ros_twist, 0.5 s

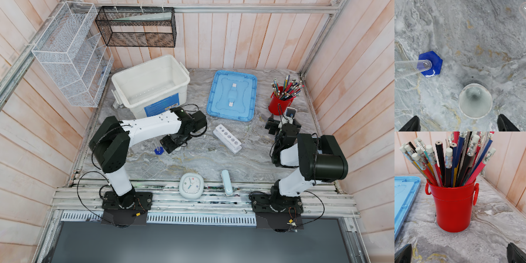R 355 -366 100, 94 -28 -21, -29 -96 2, 92. L 229 125 82, 21 30 -93, 67 -74 -8, 75. Camera -193 0 880, 52 3 -86, 2 -100 -1

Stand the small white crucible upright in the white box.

right_twist: {linear: {x: 0.000, y: 0.000, z: 0.000}, angular: {x: 0.00, y: 0.00, z: 0.00}}
right_gripper: {position: 0.092}
left_twist: {linear: {x: 0.004, y: -0.008, z: -0.006}, angular: {x: -0.04, y: -0.02, z: -0.02}}
left_gripper: {position: 0.075}
